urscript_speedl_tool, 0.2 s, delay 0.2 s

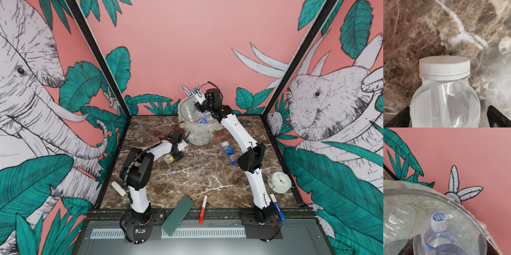R 47 572 687, -42 37 83, 72 -43 55, 60. L -102 862 468, 4 96 29, 65 19 -73, 82. Camera 890, 0 78 63, 100 0 0

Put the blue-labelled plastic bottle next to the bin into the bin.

speedl(in_tool([-0.018, -0.009, 0.010, 0.01, -0.05, 0.00]), a=5) # right
rq_move(103) # right
speedl(in_tool([0.000, 0.000, 0.000, 0.00, 0.00, 0.00]), a=5) # left
rq_move(21) # left
